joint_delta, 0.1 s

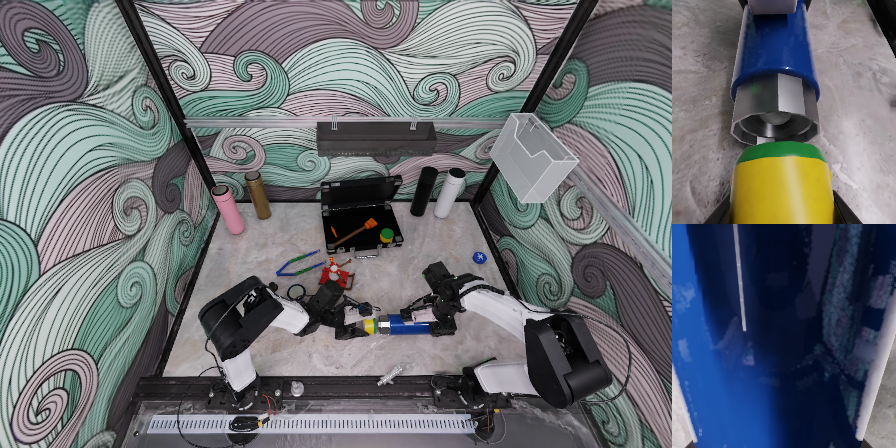R joints 20 79 38 -50 -1 -73, 181 -241 33, 0 1 -100, 100 1 0, 65. L joints -48 100 31 27 34 28, 175 -28 35, -1 -82 -57, -100 2 -1, 50. Camera -131 56 876, 65 0 -76, 0 -100 -1

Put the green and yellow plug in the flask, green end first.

R500500500500500500485 L496524527490502503490
